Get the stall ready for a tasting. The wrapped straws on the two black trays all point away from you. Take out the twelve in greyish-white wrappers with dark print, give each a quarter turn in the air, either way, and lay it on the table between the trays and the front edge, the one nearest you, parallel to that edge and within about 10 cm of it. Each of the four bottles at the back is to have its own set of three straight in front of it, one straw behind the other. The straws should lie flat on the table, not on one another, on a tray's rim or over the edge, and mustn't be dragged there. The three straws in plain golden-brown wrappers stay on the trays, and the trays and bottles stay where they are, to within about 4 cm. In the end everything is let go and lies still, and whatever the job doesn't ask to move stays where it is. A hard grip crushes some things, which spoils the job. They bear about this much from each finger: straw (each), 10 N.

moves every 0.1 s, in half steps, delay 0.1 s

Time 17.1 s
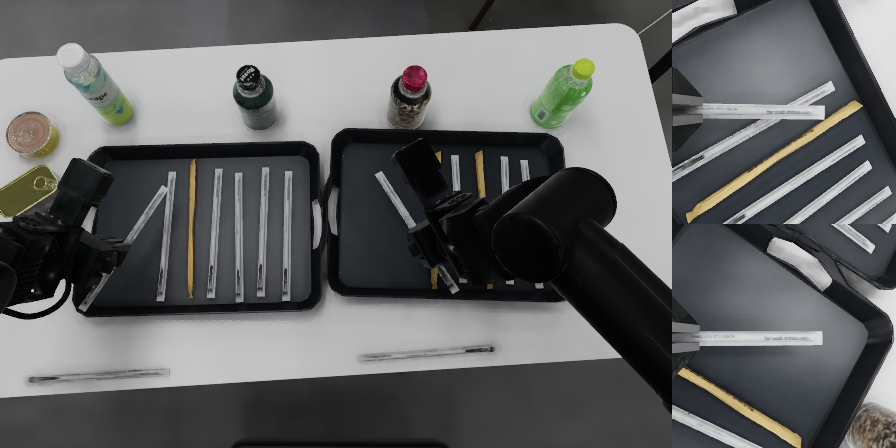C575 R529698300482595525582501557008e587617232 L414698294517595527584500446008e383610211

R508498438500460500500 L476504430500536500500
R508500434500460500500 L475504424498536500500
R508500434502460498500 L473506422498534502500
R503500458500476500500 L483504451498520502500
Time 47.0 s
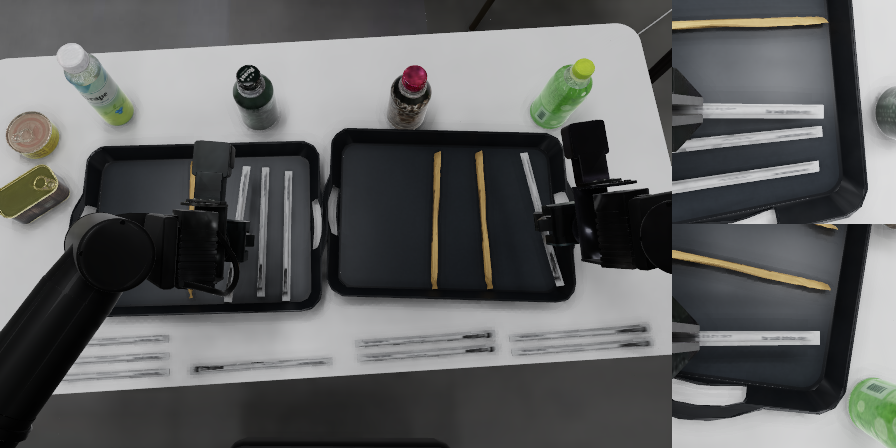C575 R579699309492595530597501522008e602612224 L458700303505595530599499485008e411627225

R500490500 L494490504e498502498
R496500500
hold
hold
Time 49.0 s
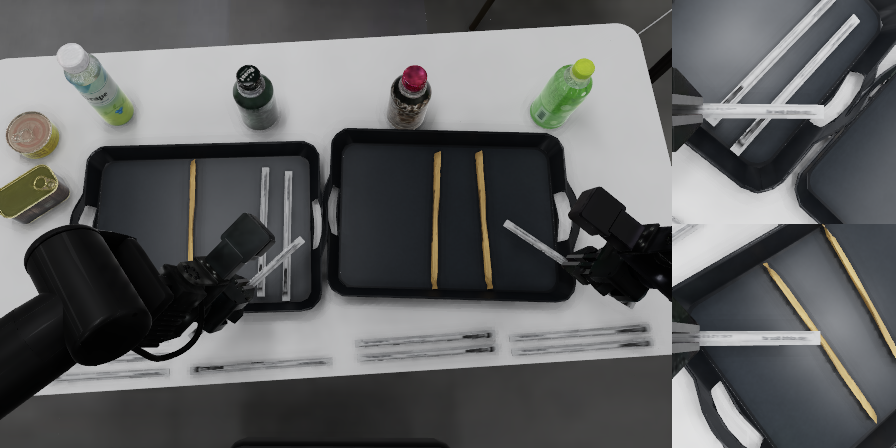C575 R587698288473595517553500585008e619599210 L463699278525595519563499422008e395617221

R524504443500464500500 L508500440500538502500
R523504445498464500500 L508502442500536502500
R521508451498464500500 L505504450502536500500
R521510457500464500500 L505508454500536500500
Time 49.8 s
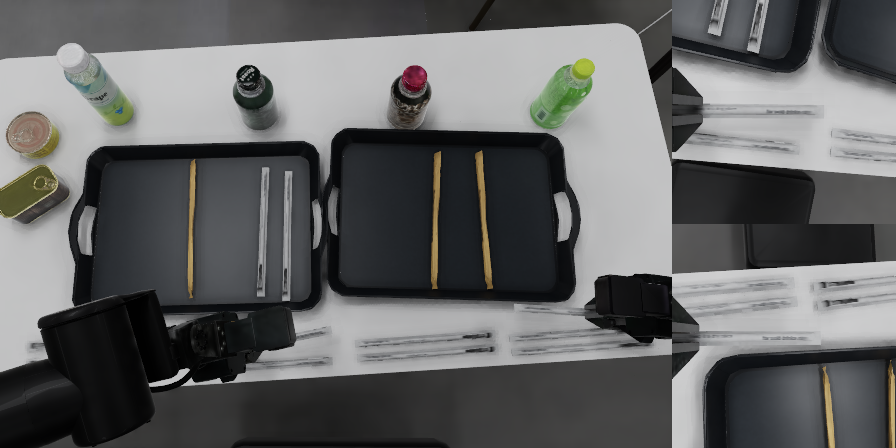C575 R594702272469595501501499600008e623597204 L467703261531595505515500401008e389610221

R504536494498482500500 L494534498500518502500
R504524494498490500500 L498520498500512500500
R504518498e494518500 L496518498
R502518498e494518498 L498518500
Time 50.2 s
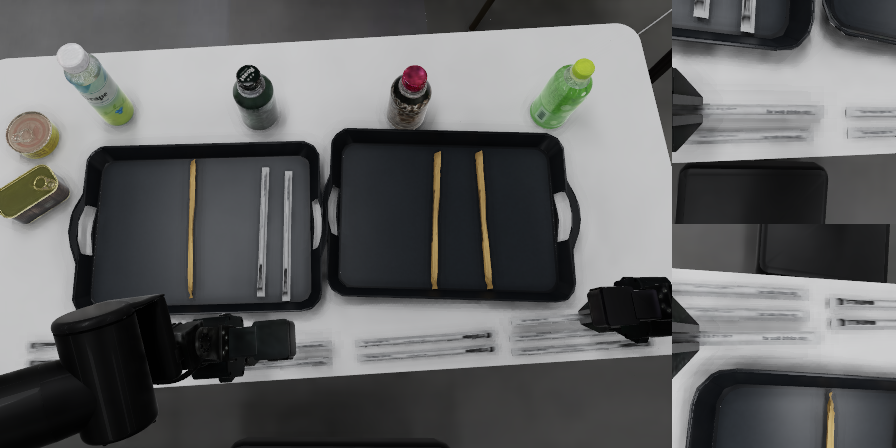C575 R594708272469595497493500600008e620601207 L466708260531595503507501400008e390610222

R500518498 L498518498
R502516498 L498518498
R502516500 L500518500
R500516500 L498518498
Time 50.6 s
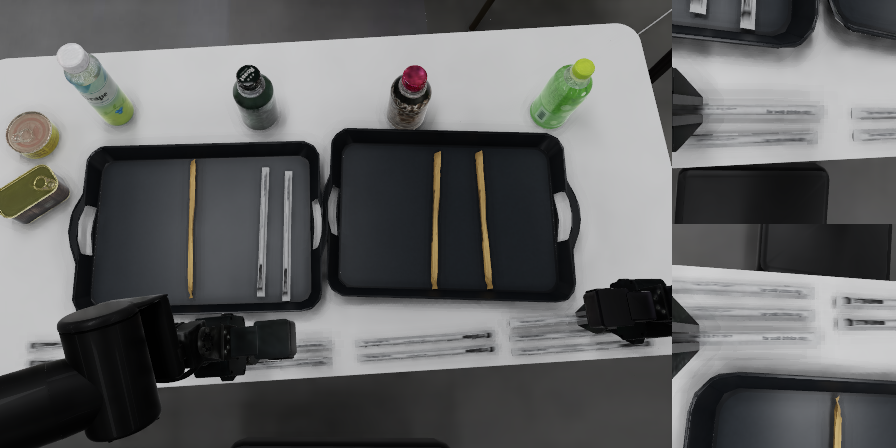C575 R594711272469595497493500600008e619604207 L466711261531595502507500400008e391611222

R500514498 L500514498
R502508498 L498508498
R502504498
hold
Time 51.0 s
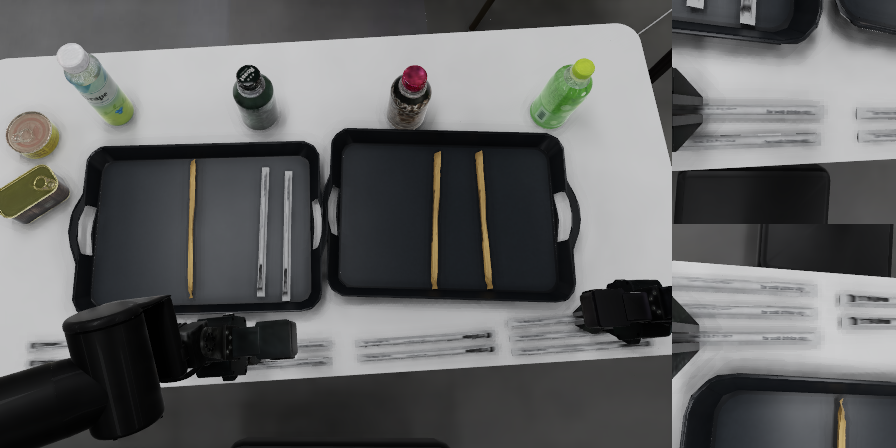C575 R594712272469595497493500600008e618605208 L466713260531595502507500400008e392612222

hold
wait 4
R500498500500500500509 L500500500500500500509
R500498500500500500509 L500498500500500500509
R500482500500500500506 L500482500500490500506
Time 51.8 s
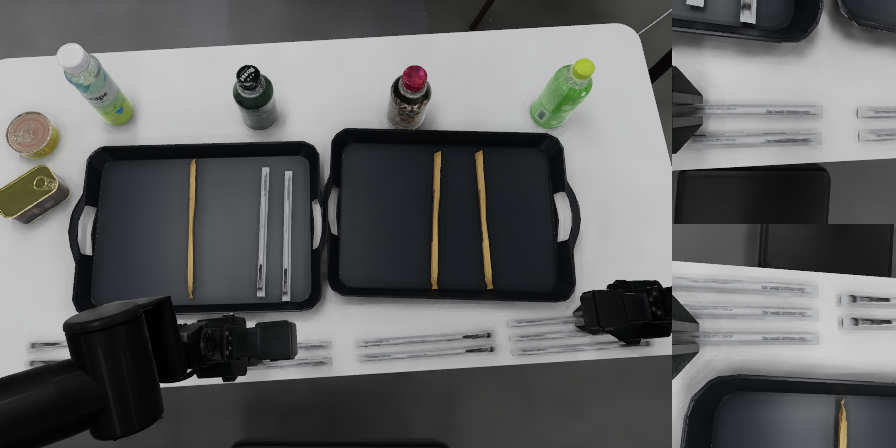C575 R594713272469595497493500600015e619604207 L466713260531595502506500400014e391611222

R502464500 L500464500500482500500
R502446502 L504446506500474498500
R500436500 L503436508500466498500
R501440492502500500540 L505446516502462498515
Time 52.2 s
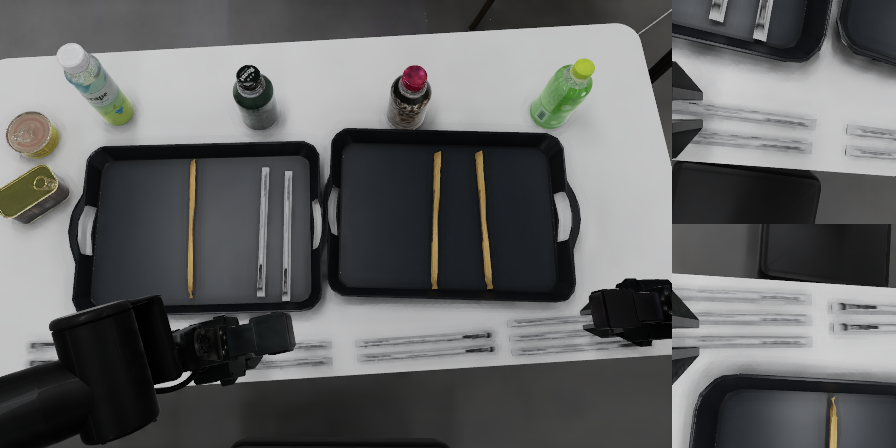C575 R595704271469595497493501600016e622600204 L465704260529595508526500403015e390611220

R501450484502500500540 L506460524502462498515
R504468472500500500532 L504480530500462500509
R504482466500500502513 L508492537500462498500
R507490458500500502505 L507498541500462498500
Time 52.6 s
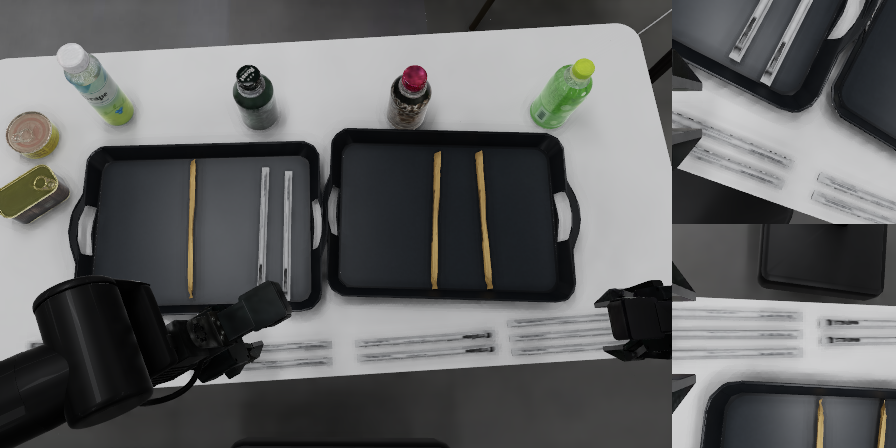C575 R596696266469595498493500600059e626594198 L466699267526595517552501415029e392615219

R509492450 L505498542500462498500
R509490448 L507498549500462498500
R507490446 L507500551498462498500
R508492442 L509500551498462498500
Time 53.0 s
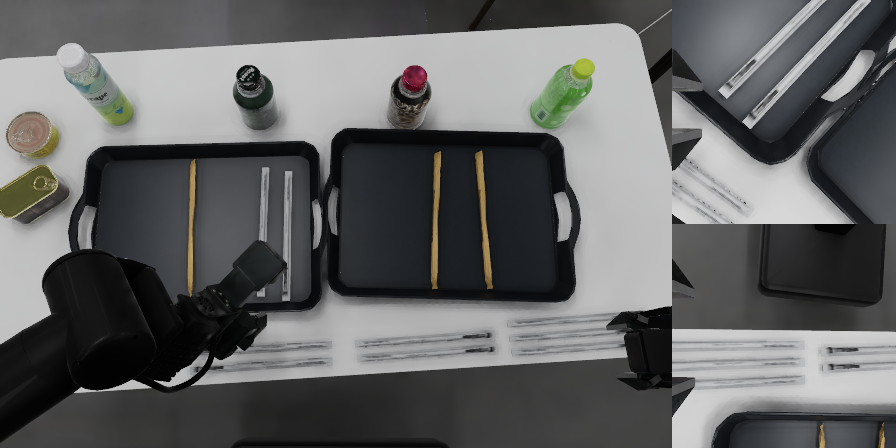C575 R598695256469595498493500600060e629589191 L466699276520595523574501433029e397621219

R510492442 L507500551500460498500
R510492444 L509500549500460498500
R509492450 L507502545498464498500
R504496468 L508500529500478496500
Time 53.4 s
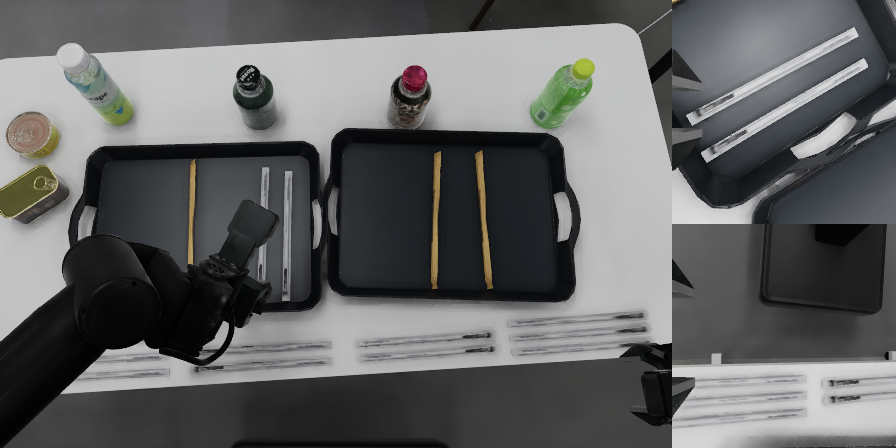C575 R600693245469595498493500600060e630584184 L466700286512595528590501456029e404626220

R504496474 L506500524500480498500
R504494472 L505502522500476498500
R506496472 L507500522500478498500
R501498482 L505500512498488498500
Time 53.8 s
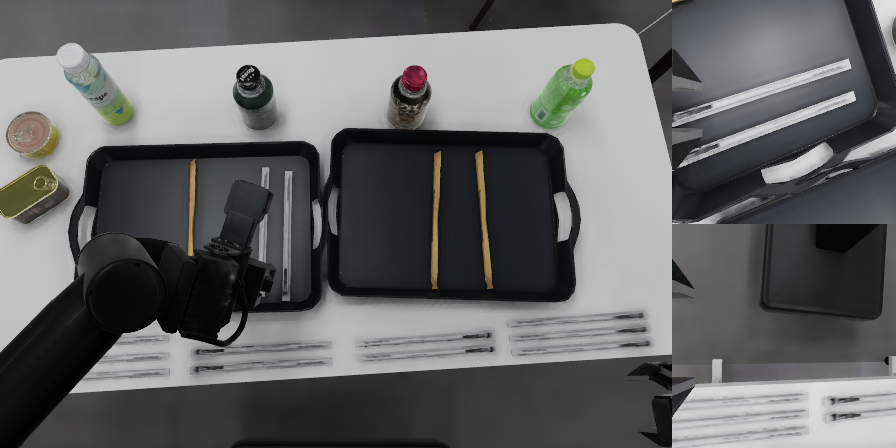C575 R601692240469595498493500600060e631581180 L466700291508595530596501471029e408629221

R501498486 L507500512500486498500
R503498486 L505498514500482498500
R503498484 L507500512500482498500
R501498484 L503500514500482498500
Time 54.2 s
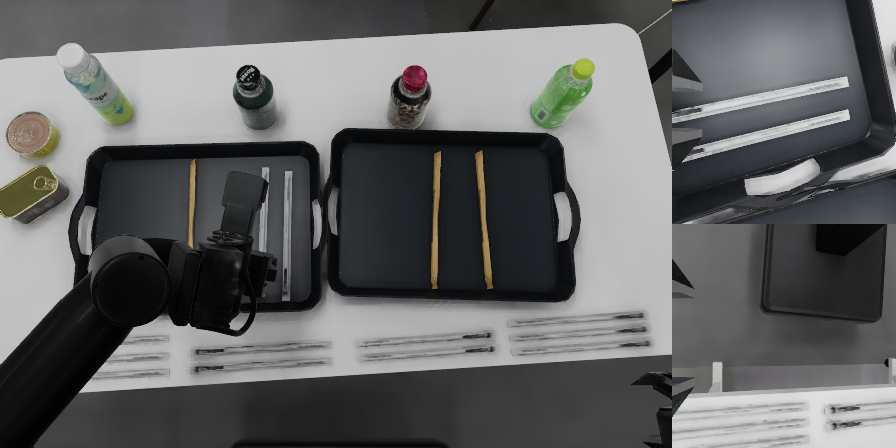C575 R602692238469595498493500600060e631579178 L466700294504595531598501482029e410631220

R501498486 L505500510498474498500
R501498488 L503500510500466498500
R501498492 L510502503500480498500
R500498496 L508502497
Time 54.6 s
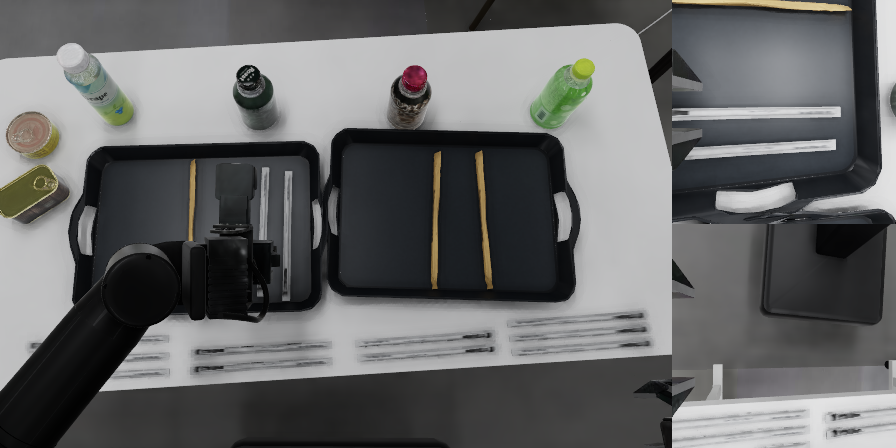C575 R602692236469595498493500600060e631578177 L466701295499595531600501500029e413633219

L506496500
L502496502
L504498502
hold
hold
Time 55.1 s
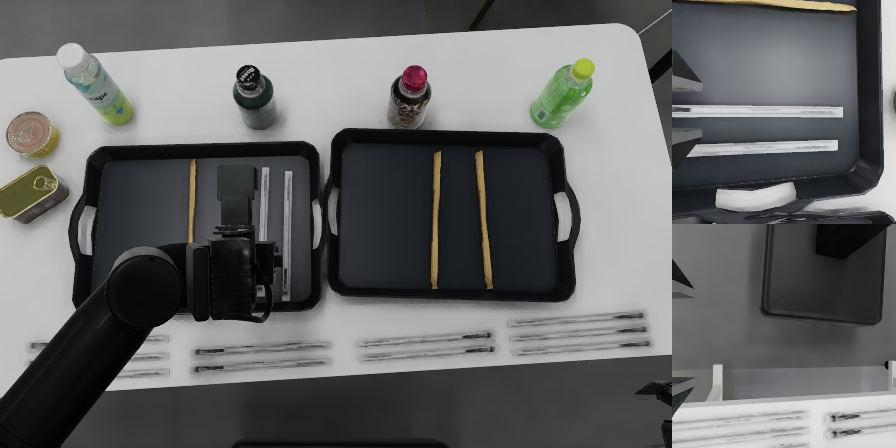C575 R602691235469595498493500600060e631578177 L467701295499595531600501501029e414633219

hold
hold
L500512528
L501524554
L499514540
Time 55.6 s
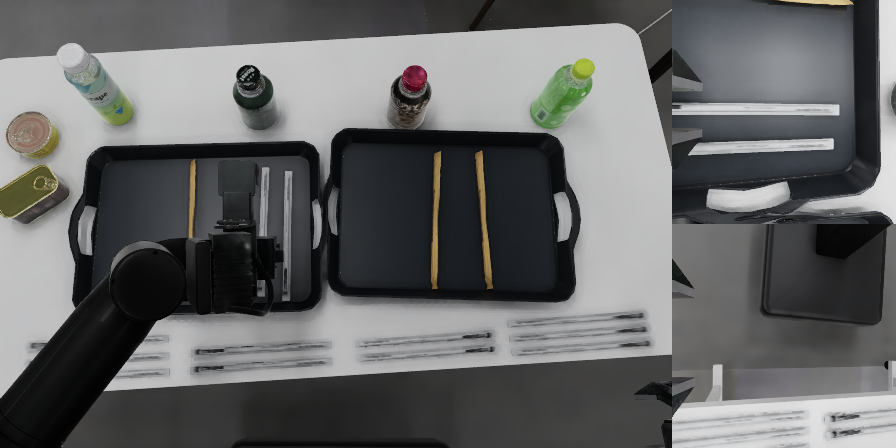C575 R602691235469595498493500600060e631578177 L467703301500595531600500501029e417633222

L500524532
L500548534
L499546522
L501532510
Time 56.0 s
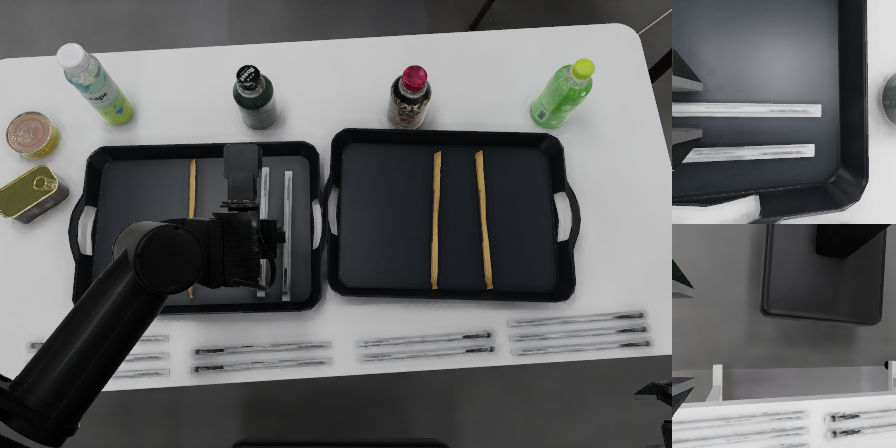C575 R602691235469595498493500600060e631578177 L467711307500595531600500501029e422631227

L502516502500500500478
L500506500500500500478
L500500500500500500487
hold
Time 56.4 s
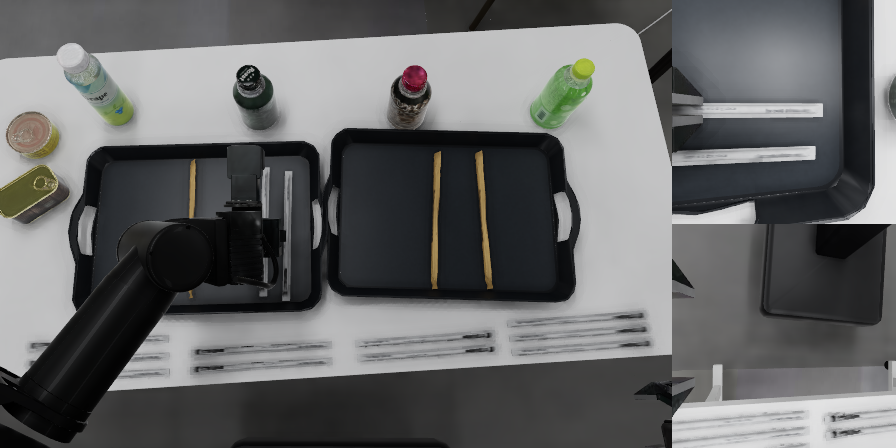C575 R602691235469595498493500600060e631578177 L467713307500595531600500501008e423630227

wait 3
L500484500
L500468500
L498452502500510498500
L496444502500520498500
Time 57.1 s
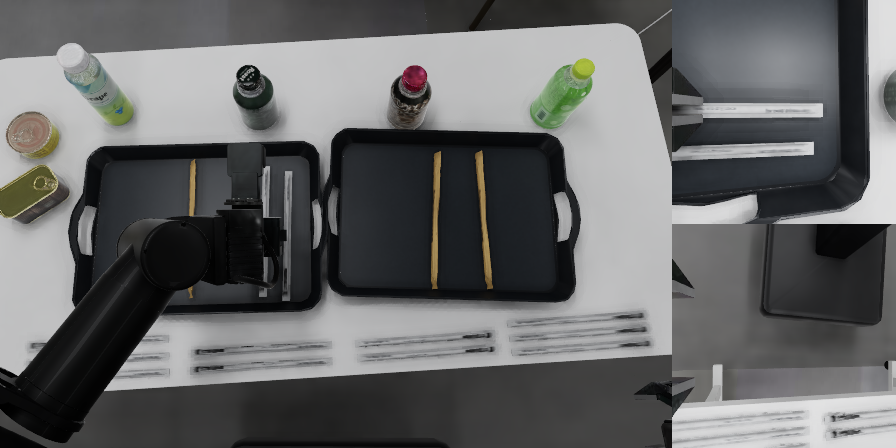C575 R602691235469595498493500600060e631578177 L467708306501595530600500497008e421629228

L494444502502530500500
L496450496504536500500
L494472498502522502500
L496490504
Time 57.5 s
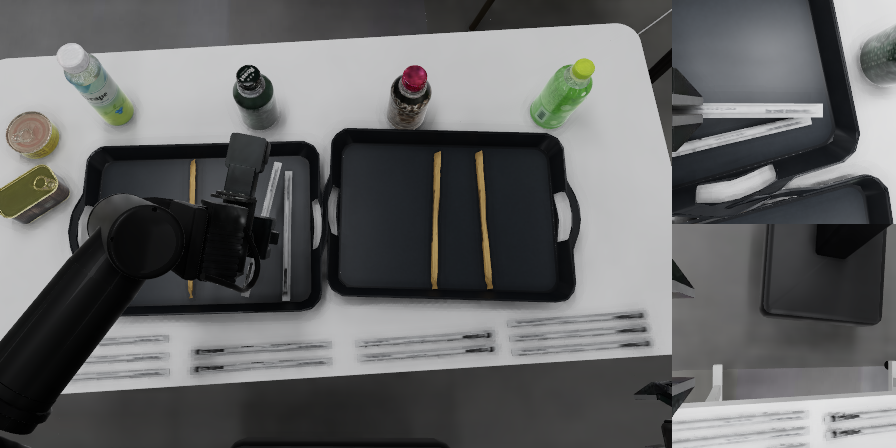C575 R602691235469595498493500600060e631578177 L467698305507595530597500478008e416625230

hold
hold
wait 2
L500500494500516498500
L501502488500532498500
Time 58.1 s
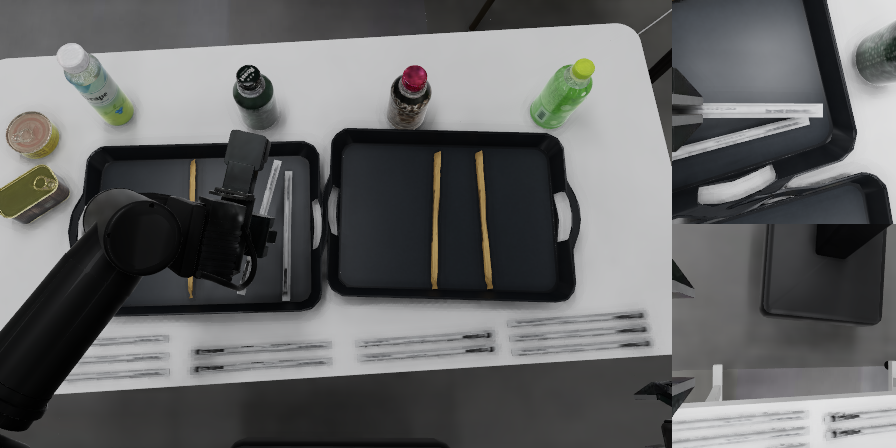C575 R602691235469595498493500600060e631578177 L468699304510595529596498472008e415624230

L491498479502538502500
L492496469502538502500
L493498457502538502500
L493500449502538502500
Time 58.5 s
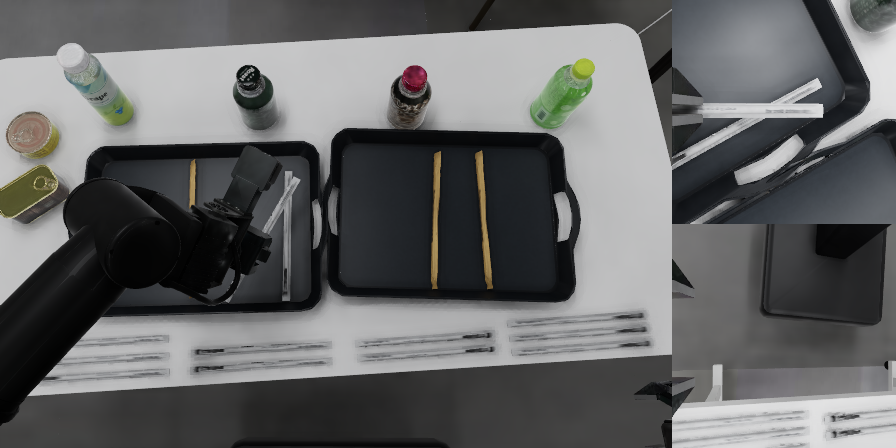C575 R602691235469595498493500600060e631578177 L467699298518595526585499447008e409620230

L494502441500538502500
L492502439500538502500
L492500437502540502500
L492500435502540500500
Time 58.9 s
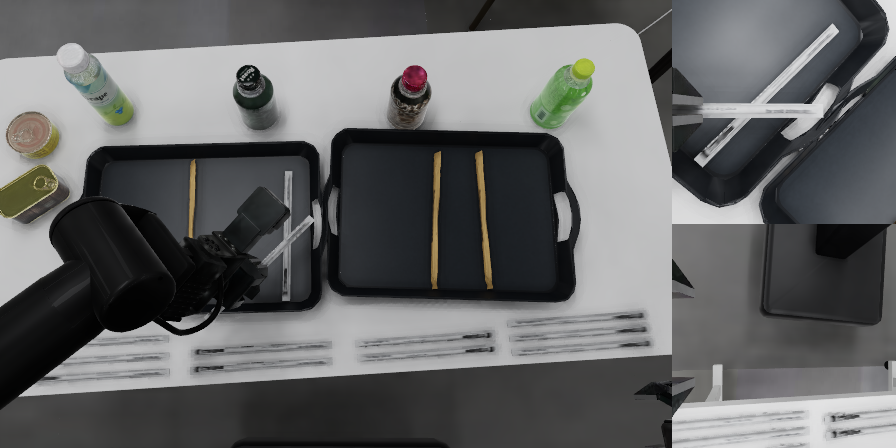C575 R602691235469595498493500600060e631578177 L467699286524595520566500425007e400616227

L492500435500538500500
L492500439500538502500
L495504448502538502500
L495508450500538500500
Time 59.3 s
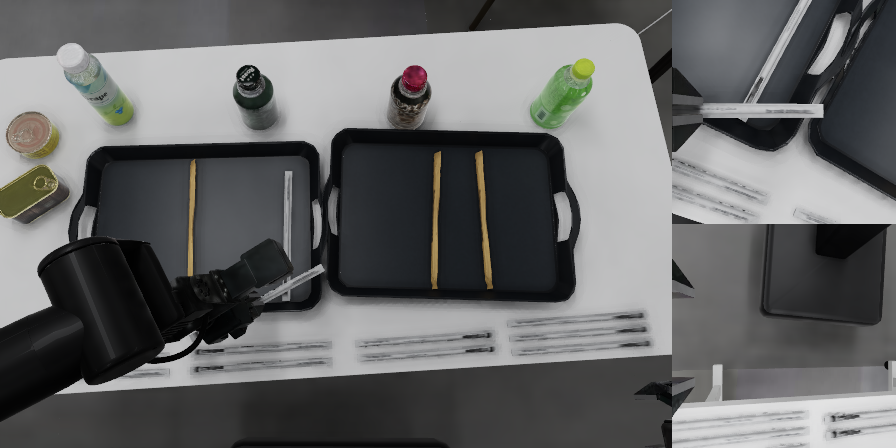C575 R602691235469595498493500600060e631578177 L466699274529595513542500409007e394611224

L495514458500538500500
L492518469500538502500
L495530482500532502500
L497536492500524500500
